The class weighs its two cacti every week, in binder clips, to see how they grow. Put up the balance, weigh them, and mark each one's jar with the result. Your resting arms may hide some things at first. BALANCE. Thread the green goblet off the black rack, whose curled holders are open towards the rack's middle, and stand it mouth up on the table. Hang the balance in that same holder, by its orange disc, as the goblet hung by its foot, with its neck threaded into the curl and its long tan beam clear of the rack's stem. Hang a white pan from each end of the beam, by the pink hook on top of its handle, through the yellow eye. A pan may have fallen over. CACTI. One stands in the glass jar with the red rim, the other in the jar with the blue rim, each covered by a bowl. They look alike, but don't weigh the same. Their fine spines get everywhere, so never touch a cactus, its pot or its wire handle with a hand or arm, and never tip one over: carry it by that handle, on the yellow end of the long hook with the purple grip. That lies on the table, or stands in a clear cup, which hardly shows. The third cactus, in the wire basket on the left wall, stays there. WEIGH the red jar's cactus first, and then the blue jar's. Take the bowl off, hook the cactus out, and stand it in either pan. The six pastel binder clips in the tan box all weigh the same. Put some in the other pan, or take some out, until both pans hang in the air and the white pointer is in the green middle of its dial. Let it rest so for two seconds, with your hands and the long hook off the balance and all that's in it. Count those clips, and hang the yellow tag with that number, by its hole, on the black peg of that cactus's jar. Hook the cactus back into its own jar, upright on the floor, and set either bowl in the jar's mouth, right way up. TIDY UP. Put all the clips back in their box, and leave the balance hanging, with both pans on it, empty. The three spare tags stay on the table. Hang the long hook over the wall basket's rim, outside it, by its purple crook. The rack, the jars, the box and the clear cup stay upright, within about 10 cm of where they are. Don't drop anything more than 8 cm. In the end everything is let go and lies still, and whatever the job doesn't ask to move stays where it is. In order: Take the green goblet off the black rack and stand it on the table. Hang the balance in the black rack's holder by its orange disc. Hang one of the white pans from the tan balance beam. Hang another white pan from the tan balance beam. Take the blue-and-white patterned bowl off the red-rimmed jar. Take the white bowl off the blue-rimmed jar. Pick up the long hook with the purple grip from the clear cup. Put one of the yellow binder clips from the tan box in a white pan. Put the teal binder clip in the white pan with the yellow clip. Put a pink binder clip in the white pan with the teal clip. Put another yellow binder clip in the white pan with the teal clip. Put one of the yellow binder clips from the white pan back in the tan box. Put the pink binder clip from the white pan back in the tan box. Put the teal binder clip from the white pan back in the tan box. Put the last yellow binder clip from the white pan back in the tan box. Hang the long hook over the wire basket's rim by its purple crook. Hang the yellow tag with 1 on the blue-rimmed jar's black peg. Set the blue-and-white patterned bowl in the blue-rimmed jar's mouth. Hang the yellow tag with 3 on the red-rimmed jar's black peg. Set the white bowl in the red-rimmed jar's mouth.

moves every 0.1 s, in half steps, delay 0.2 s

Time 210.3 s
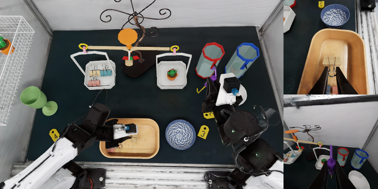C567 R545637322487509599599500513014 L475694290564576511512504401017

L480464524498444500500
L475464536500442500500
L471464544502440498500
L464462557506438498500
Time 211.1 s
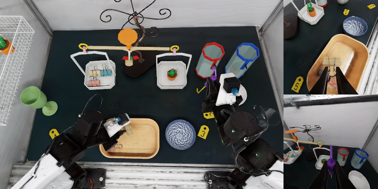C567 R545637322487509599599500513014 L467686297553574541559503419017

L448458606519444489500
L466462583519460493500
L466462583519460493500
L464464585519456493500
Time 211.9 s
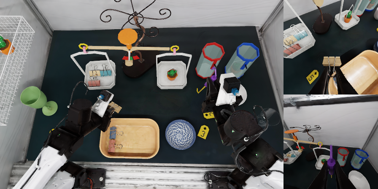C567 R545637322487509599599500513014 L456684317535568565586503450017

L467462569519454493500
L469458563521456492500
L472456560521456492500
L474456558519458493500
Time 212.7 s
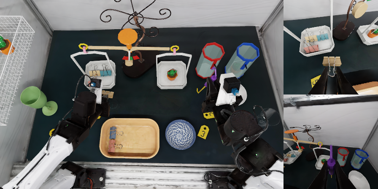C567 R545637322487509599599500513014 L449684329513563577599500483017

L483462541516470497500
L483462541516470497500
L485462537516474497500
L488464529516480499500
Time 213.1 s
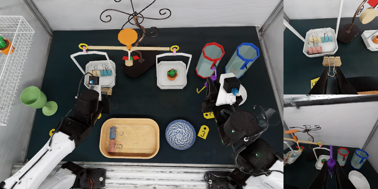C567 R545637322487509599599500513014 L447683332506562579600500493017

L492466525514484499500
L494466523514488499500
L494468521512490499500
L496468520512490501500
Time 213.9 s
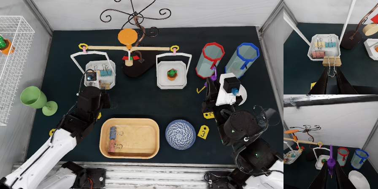C567 R545637322487509599599500513014 L446679336500556583600499501017

L500504498
L502504498
L502504498
L500506498
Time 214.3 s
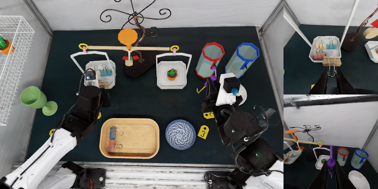C567 R545637322487509599599500513014 L446678336499555583600499502017

L500506498
L500504498
L500504498
L500504498
L500504498
L500504524
L500504550
L502500574
L501484588
L504478580510502495500
L505482568510504495500
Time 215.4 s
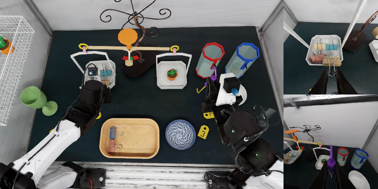C567 R545637322487509599599500513014 L446682344497559580600500503017

L505500542508504497500
L504512524506504500500
L503520512506502500500
L500528504
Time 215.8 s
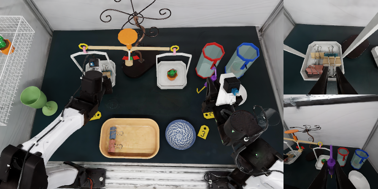C567 R545637322487509599599500513014 L446683352499557582600499502017

L498528500
L498516500
L500502504502502500515
L500498502502502500515
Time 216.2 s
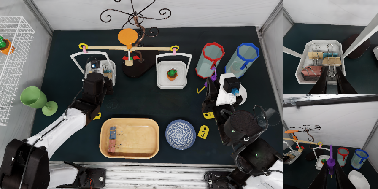C567 R545637322487509599599500513014 L446687352499557582600499502017

L498502500500502500510
hold
L498504498
L498506498
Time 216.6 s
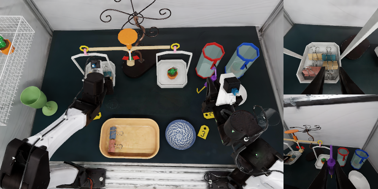C567 R545637322487509599599500513014 L447686352500556583600498502030

L498506498
L498504498
L497490482
L500476468
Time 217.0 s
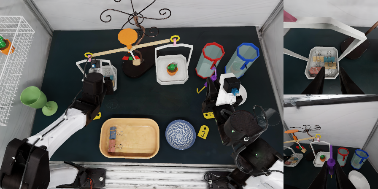C567 R545637322487509599599500513014 L447687352500556583600498501030

L500466450
L500460444
L500472448
L498490452496496502500
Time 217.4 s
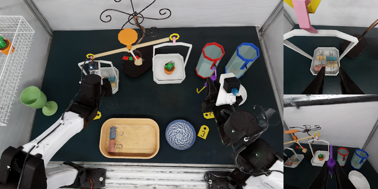C567 R545637322487509599599500513014 L446682348501554584600498500030

L495500458494496502500
L495502462494496502500
L496498468496496500500
L498494470
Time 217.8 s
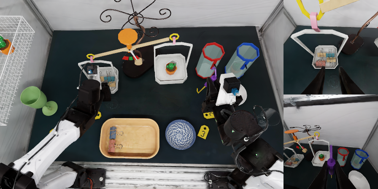C567 R545637322487509599599500513014 L446680342501555583600499500030

L498496472
L498496472
L498496472498494500500
L496498478498494500500
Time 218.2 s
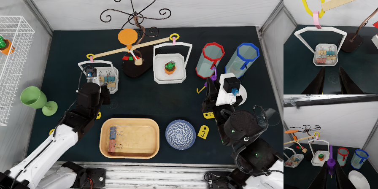C567 R545637322487509599599500513014 L446679339501555583600498500030

L497498484
L495500490
L495500490
L497500490
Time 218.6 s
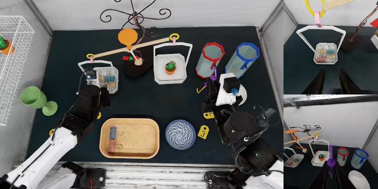C567 R545637322487509599599500513014 L446679337501555583600499500030

L497500492
L497498492
L498498496
L498500498
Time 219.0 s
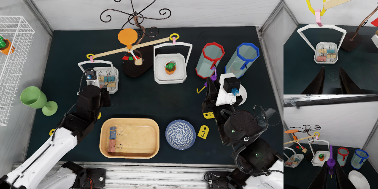C567 R545637322487509599599500513014 L446679336500556583600499501030

hold
hold
hold
hold
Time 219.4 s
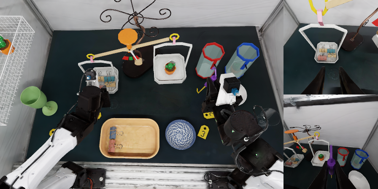C567 R545637322487509599599500513014 L446679336499556583600499502030

hold
hold
hold
hold
hold
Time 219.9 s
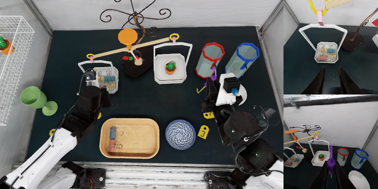C567 R545637322487509599599500513014 L446679336499556583600499502030

hold
hold
hold
hold
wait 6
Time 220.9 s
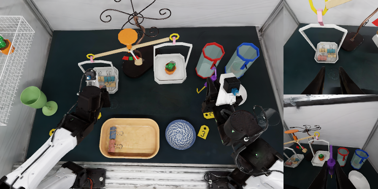C567 R545637322487509599599500513014 L446679336499556583600499502030

hold
hold
hold
hold
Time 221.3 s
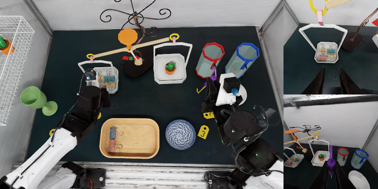C567 R545637322487509599599500513014 L446679336499556583600499502030

hold
hold
hold
hold
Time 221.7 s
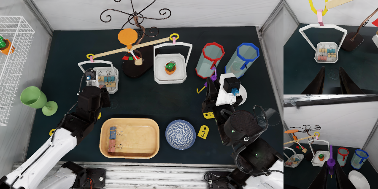C567 R545637322487509599599500513014 L446679336499556583600498502030

hold
hold
hold
hold
